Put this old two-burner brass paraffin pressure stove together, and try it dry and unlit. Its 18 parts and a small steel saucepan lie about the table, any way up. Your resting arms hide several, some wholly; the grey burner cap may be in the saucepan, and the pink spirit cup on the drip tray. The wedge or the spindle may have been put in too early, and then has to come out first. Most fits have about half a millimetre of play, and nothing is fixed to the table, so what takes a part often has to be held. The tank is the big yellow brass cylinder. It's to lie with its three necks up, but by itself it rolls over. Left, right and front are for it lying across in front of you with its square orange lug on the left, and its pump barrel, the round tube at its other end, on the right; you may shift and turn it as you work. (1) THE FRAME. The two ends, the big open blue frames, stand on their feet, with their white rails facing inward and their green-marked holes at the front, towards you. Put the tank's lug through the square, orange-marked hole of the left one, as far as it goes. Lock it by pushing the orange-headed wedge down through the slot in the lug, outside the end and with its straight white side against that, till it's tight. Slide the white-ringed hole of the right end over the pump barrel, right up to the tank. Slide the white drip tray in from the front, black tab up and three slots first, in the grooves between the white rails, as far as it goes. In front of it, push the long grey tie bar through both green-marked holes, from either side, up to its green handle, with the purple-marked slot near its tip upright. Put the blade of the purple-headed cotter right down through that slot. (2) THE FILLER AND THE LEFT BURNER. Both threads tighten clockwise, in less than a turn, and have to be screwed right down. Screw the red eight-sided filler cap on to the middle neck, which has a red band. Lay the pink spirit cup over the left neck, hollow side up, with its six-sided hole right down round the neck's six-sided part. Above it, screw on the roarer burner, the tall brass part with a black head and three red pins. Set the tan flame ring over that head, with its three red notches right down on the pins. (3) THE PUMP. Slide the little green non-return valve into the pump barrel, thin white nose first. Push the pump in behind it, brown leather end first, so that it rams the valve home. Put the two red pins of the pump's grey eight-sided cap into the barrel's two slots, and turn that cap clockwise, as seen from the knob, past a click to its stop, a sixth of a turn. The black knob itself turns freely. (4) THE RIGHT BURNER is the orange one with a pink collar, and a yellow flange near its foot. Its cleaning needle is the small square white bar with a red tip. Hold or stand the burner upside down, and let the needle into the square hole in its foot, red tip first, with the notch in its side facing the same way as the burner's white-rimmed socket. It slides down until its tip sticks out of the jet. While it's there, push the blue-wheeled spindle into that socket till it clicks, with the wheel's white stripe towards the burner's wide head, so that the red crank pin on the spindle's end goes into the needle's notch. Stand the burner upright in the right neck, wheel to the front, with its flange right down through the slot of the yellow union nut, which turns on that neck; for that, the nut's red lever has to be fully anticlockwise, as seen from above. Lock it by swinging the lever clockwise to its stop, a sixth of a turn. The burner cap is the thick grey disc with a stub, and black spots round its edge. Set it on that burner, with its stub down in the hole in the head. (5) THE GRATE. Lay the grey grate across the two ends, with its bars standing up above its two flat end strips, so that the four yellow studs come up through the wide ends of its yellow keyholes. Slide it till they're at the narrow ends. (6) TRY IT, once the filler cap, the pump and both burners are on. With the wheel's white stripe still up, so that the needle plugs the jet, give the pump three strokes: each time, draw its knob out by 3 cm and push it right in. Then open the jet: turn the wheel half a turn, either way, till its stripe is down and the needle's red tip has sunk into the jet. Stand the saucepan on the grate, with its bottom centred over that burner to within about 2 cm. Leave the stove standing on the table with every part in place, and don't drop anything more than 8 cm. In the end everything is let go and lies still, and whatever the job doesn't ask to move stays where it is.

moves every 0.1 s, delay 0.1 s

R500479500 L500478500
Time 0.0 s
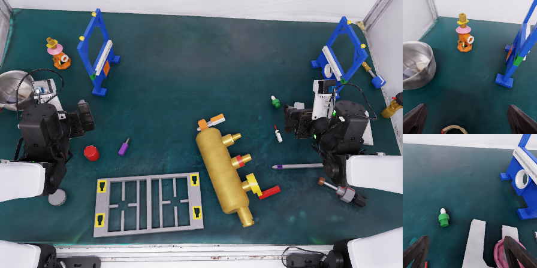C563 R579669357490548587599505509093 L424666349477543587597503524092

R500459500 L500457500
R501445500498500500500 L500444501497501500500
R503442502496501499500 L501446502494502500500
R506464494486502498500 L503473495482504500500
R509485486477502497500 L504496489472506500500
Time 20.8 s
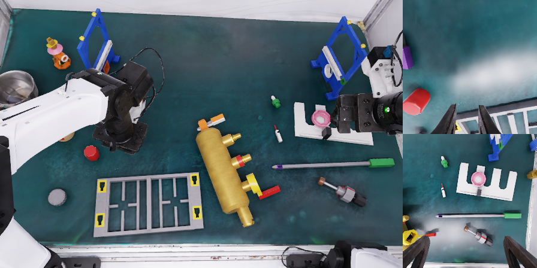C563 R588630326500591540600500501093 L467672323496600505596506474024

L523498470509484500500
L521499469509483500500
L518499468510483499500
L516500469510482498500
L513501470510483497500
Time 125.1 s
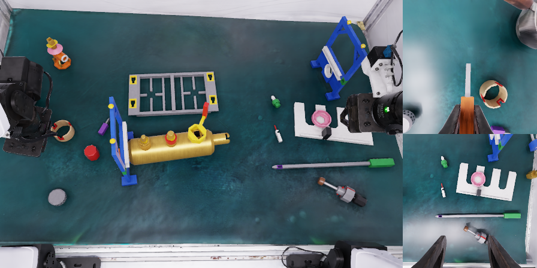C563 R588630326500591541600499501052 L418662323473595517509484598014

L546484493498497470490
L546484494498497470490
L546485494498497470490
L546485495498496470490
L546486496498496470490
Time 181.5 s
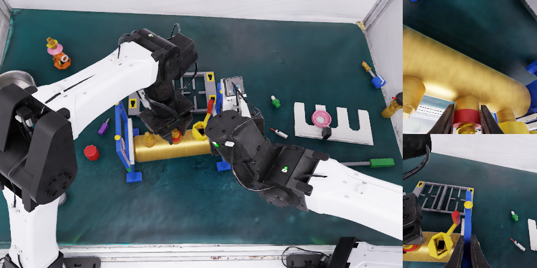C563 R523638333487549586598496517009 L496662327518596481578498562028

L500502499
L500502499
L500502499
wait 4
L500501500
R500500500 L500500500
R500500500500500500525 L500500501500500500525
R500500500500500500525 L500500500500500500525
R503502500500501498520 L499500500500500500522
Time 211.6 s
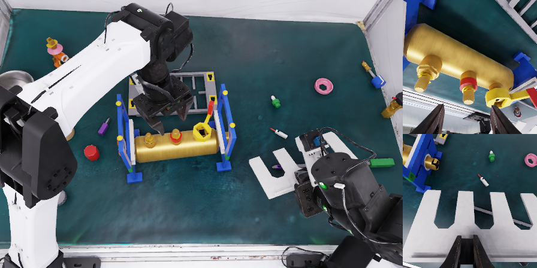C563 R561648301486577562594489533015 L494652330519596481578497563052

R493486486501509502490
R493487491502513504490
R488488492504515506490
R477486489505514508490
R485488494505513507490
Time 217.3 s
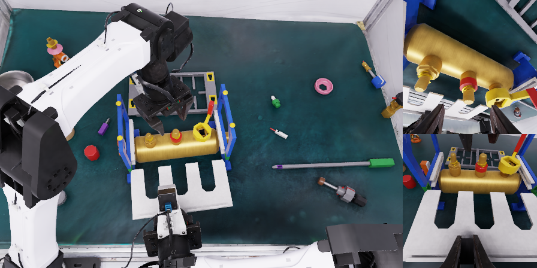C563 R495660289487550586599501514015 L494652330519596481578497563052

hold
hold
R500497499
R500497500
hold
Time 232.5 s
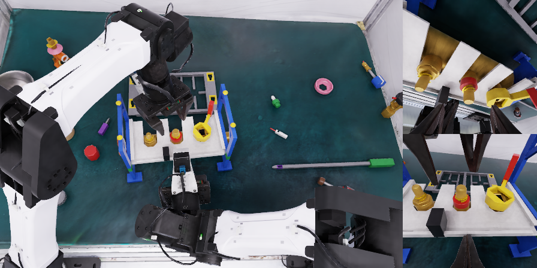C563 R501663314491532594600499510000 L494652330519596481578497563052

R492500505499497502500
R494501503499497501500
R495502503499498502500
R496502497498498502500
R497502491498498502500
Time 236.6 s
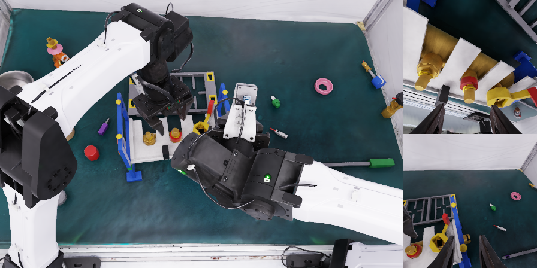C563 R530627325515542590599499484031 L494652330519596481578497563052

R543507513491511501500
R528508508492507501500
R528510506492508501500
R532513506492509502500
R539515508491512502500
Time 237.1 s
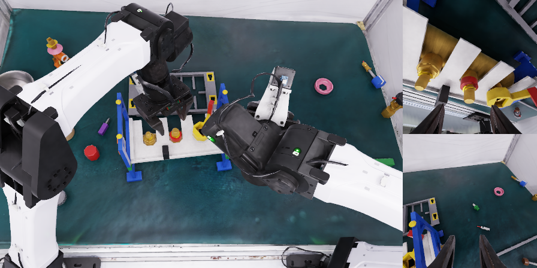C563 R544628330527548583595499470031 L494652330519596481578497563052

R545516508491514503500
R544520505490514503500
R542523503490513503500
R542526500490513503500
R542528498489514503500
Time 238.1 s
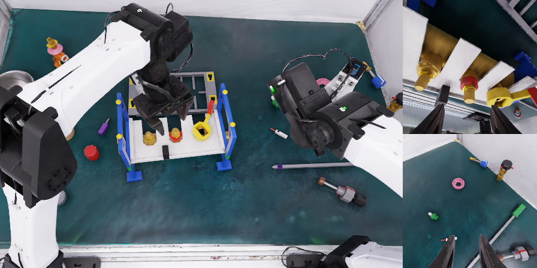C563 R578636335552562558575499434031 L494652330519596481578497563052

R534533493491514506500
R531531493491513506500
R532535492490514507500
R531536492491515508500
R527534492492513507500
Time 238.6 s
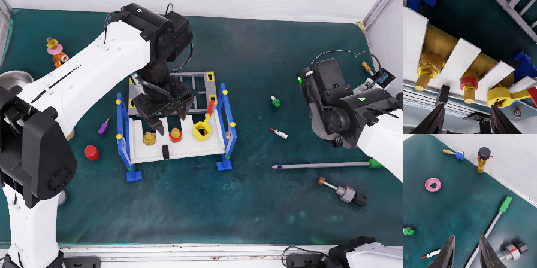C563 R593643333559569543560498420031 L494652330519596481578497563052

R527536491492514507500
R528537490493515508500
R525535491494513508500
R527536489494514509500
R526536489495515509500
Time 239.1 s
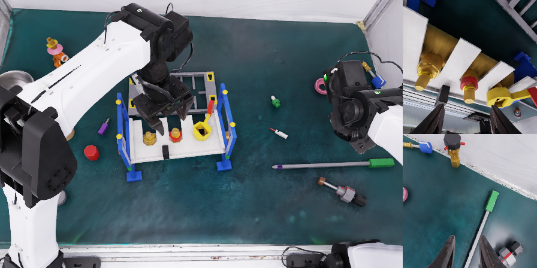C563 R606652329561575525542496409031 L494652330519596481578497563052

R522534491495513508500
R523537488495514509500
R522536489495514509500
R521536488496514509500
R513529491496509507500
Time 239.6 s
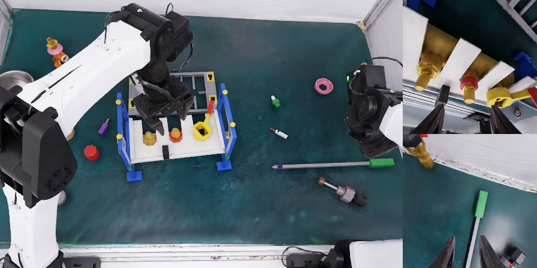C563 R616661326559580511523496403031 L494652330519596481578497563052

R508526492497507507500
R508524493497506506500
R509526492497507506500
R509525491497507506500
R505523491497505506500
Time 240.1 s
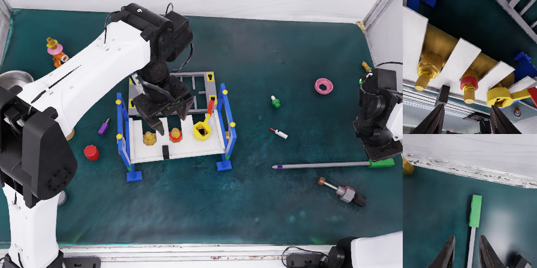C563 R622666324557582504513496401031 L494652330519596481578497563052

R504522492497504506500
R504522491496504505500
R504522491496504505500
R503521491496504505500
R502519491496503505500
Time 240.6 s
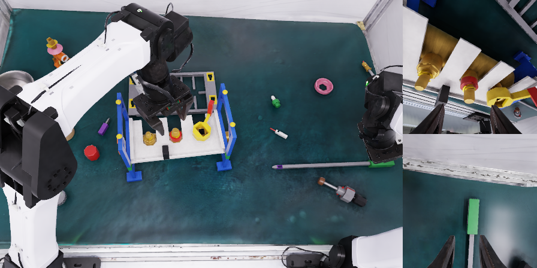C563 R625669324555584501508496400031 L494652330519596481578497563052

R500517492497502504500
R498515493497501504500
R497515493497501504500
R497514493496501504500
R497514493496501504500
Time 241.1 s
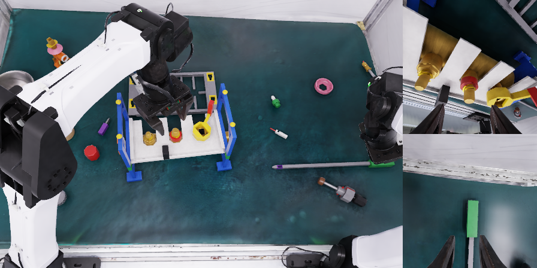C563 R625670323554584500506496400031 L494652330519596481578497563052

R498512493497501503500
R499508495498501502500
R499503498
hold
hold
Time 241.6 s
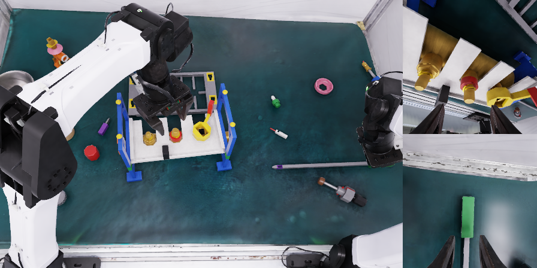C563 R625673321551586497505494400031 L494652330519596481578497563052

hold
R506507500
R510513500
R510515499
R509514500
R507511502501497499500
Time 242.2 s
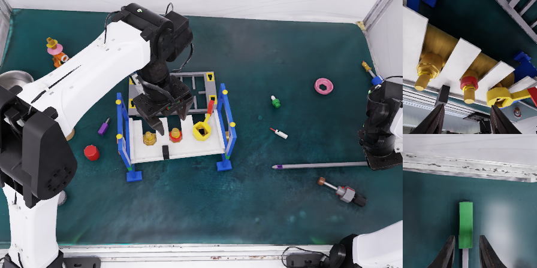C563 R627677321551586496503493400031 L494652330519596481578497563052

R508510503501498498500
R507509502
R506508502
R506507501
R506506501
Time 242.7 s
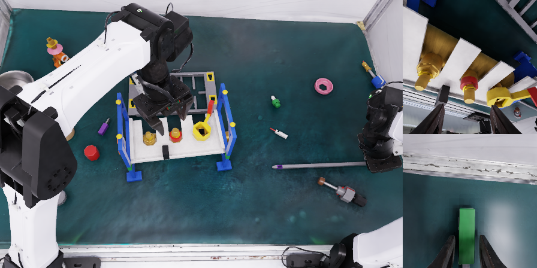C563 R629681321552586497503494400031 L494652330519596481578497563052

R505505500
R504504500
R503503499
R502502499
R501503498
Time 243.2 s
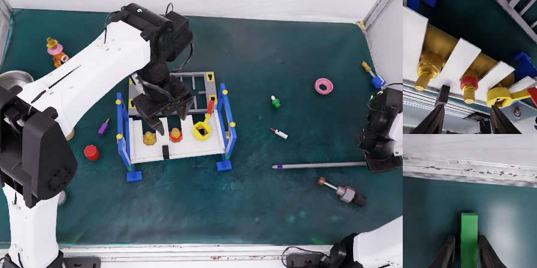C563 R630682322552585498503496400031 L494652330519596481578497563052

R501502497
R501502497
R500502497498498500494
R500502497498499500494
R500502497
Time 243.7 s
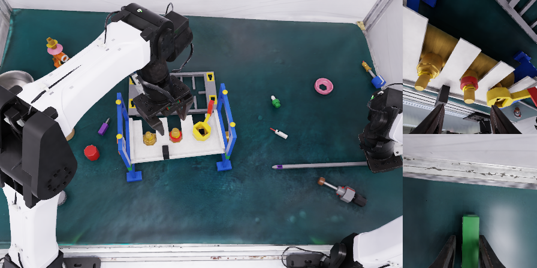C563 R631682322553585499505496400028 L494652330519596481578497563052

R499502496
R499502496
R499502496
R499502496498500501489
R499502497498500501489
R499502497499500501493
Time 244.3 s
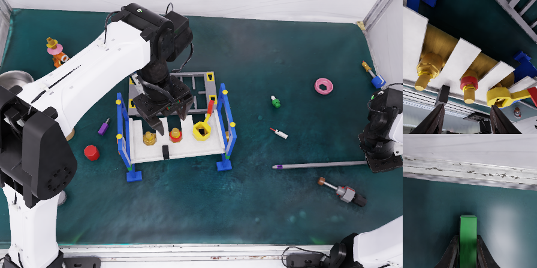C563 R631682322553585499505496400021 L494652330519596481578497563052

R499502497
R499502497
R499502497
R499502497499500501481
R499502497
R499502497
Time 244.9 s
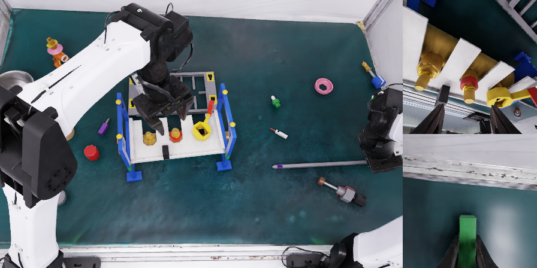C563 R631682322553585499505496400019 L494652330519596481578497563052

R499502497
R499502497
R499502497
R499502497
R499502497
R499502497
R499502497
R499502497
R499502497
R499502497
R499502497
R499502497
R499502497
R499502497
R499502497
R497492498
R496482498
R485474504500504502490
R474466513502508502490
R465466525507511500490
R463471529510512499490
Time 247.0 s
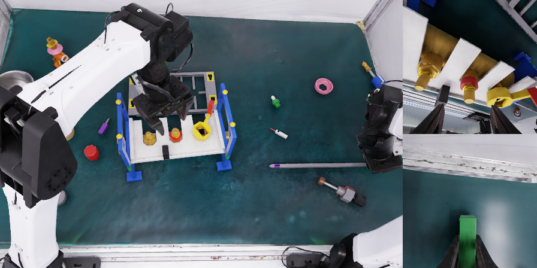C563 R626679321550586492503490401019 L494652330519596481578497563052

R467481521508513498490
R479486513507512498490
R484490513507510498490
R487492514508509497490
R487494517509507497490
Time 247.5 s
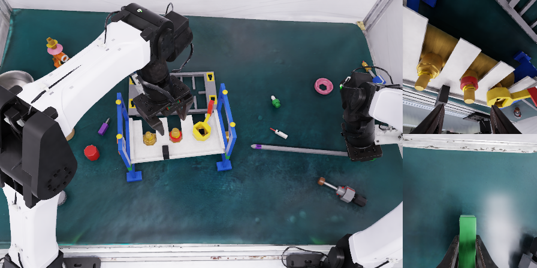C563 R616677324549586488492490401019 L494652330519596481578497563052

R487494519509505497490
R490492519509505497490
R491492519509504497490
R491492519509504497490
R491492519509503497490
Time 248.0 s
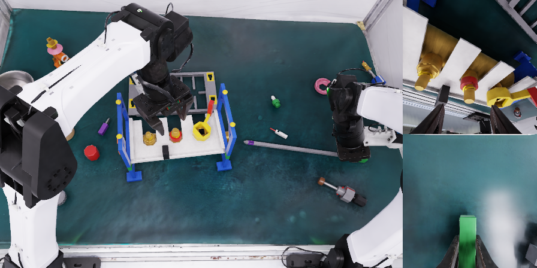C563 R612680324549586486486491401019 L494652330519596481578497563052

R491492519509503497490
R494490519508502497490
R496488519508501498490
R498487519508501498490
R498487518508500498490
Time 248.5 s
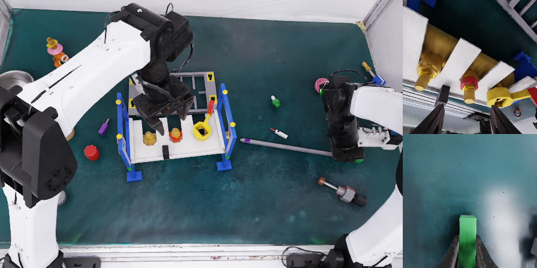C563 R610681324550585485484492402019 L494652330519596481578497563052

R498487518508500498490
R498487518508500498490
R498488515507500498490
R499491510505500498490
R500493505503500498490
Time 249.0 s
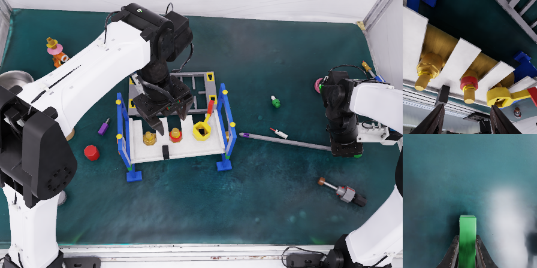C563 R609680328550586489484496401019 L494652330519596481578497563052

R502494503
R502495503
R501496502
R501497501
hold
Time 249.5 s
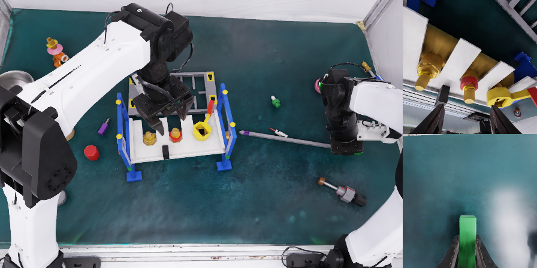C563 R609678329551585490484499401019 L494652330519596481578497563052

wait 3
R500504500
R500507500
R500510500499500501490
R500510500
R500512500
R500514499
R500516498
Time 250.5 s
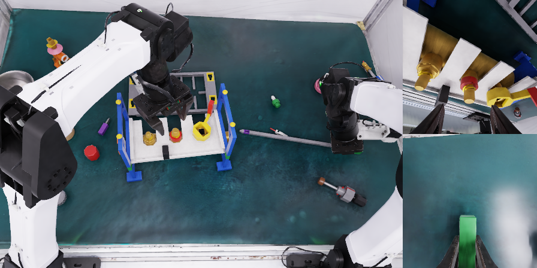C563 R609678329552585492484500401019 L494652330519596481578497563052

R500517497498499502490
R500517496497499502490
R500516494496499502490
R500515494496500502490
R500515494496500502490
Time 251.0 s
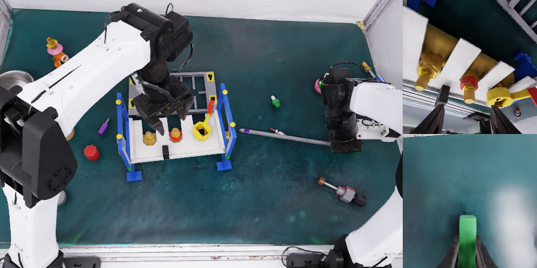C563 R609678330552585493484502401019 L494652330519596481578497563052

R500515494496500502490
R499513494496500502490
R499508496
R499503499
hold
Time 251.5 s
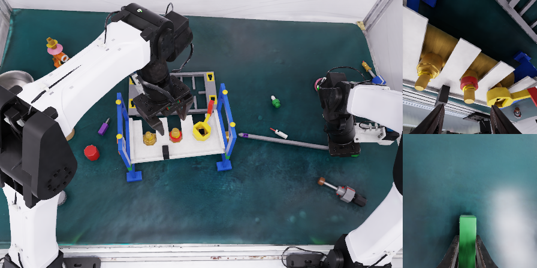C563 R609682329551586490484498401019 L494652330519596481578497563052

hold
hold
hold
R500499500
R501498500
R501498500500500499525
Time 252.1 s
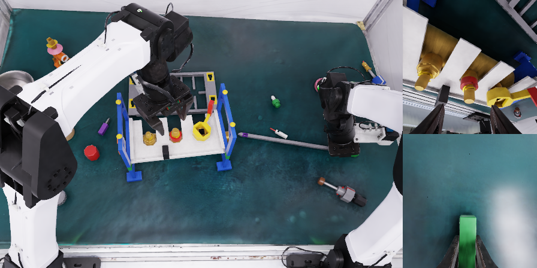C563 R609682329550586490484498401019 L494652330519596481578497563052

R500498500500500499525
R500498500500500499522
hold
R501498500
R501498500
R498494500
R494489501
R489478502
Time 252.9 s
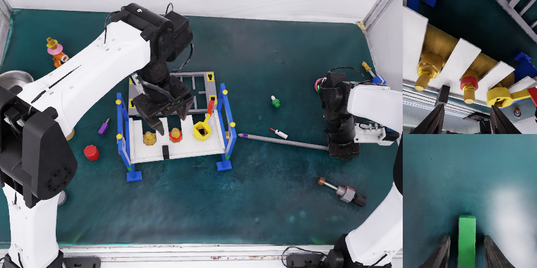C563 R609682329550586490484497401043 L494652330519596481578497563052

R483468505
R486473503
R492480499
R498488496
R499491497
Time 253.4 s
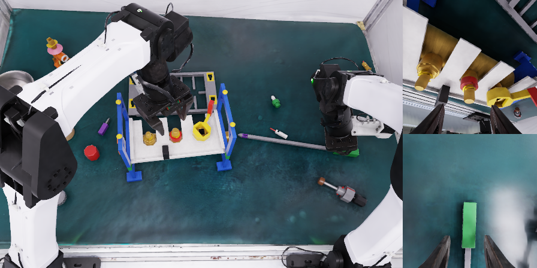C563 R605676330551586489485497401043 L494652330519596481578497563052

R499491500
R499492501
R499492502
R499494502
R499497502
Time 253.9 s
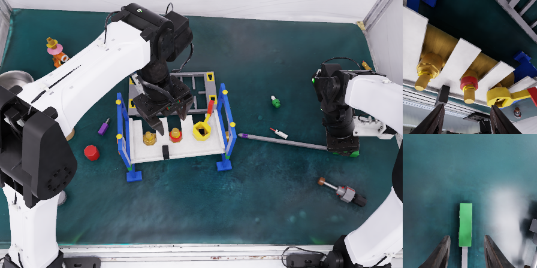C563 R605674329551586489484497401043 L494652330519596481578497563052

hold
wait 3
R502496499498501508496
R505491496496502515500
R506491494496502522490
R506493490495501526492
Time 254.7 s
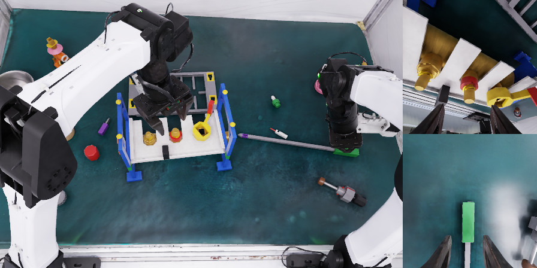C563 R606672330545589489482497402038 L494652330519596481578497563052

R501499489496499529495
R497503492498498530500
R496505495501497531500
R495504498504497530500
R496504501508496529500
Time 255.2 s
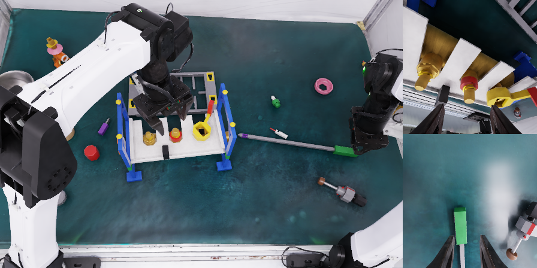C563 R610671327515598485479488403032 L494652330519596481578497563052

R496504504510496528500
R494503505509496522500
R495503508511496519500
R497504509512496518500
R499504510513497518500
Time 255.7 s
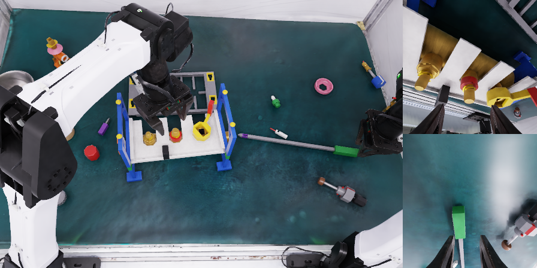C563 R611671326489599493482491402032 L494652330519596481578497563052

R500505508510498513500
R496505506507497509500
R494506505505497506500
R494506504503498505500
R495507503503498504500
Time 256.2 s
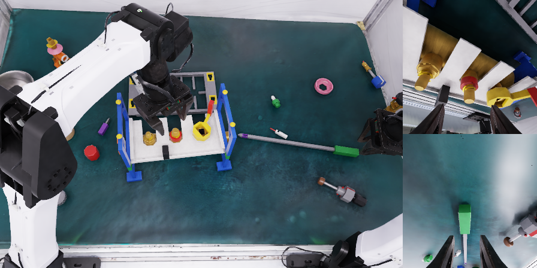C563 R613671328480598500483497402032 L494652330519596481578497563052

R496507502502499504500
R497506502502499503500
R499505502
R499504501
R500503499
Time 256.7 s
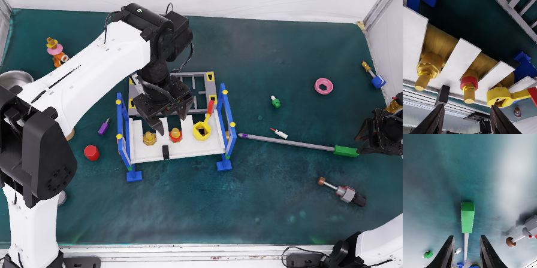C563 R611672329477597503485499401032 L494652330519596481578497563052

R500503499
R500502499
hold
hold
hold
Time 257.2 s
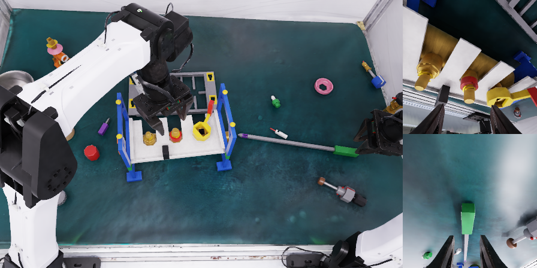C563 R611673329476597503485499401032 L494652330519596481578497563052

hold
R497507499
R494514500
R495512500
R496513503
R496512506
R496513505
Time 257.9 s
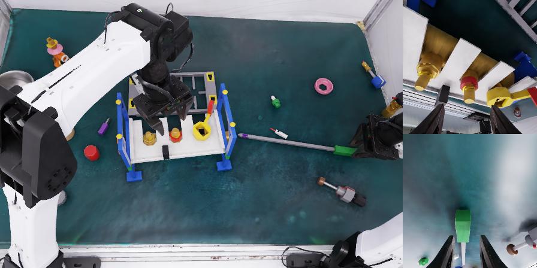C563 R610677327476597502485498401032 L494652330519596481578497563052

R496512505
R498507505
R497506505
R497506504
R496508503
